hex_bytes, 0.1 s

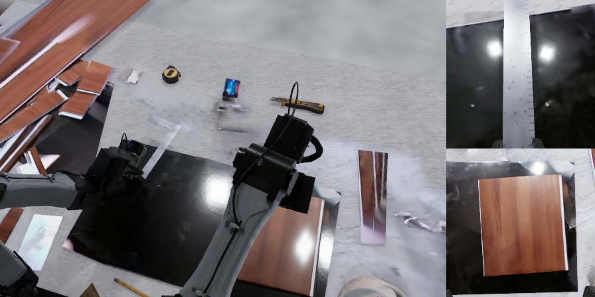R 100 722 458, 13 89 44, 96 0 -29, 92. L -229 966 644, 30 72 63, 89 1 -45, 22. Camera 1035, 0 79 61, 100 0 0

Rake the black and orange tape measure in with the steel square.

80080080080080080000086C7B286A7F98077F8FFF
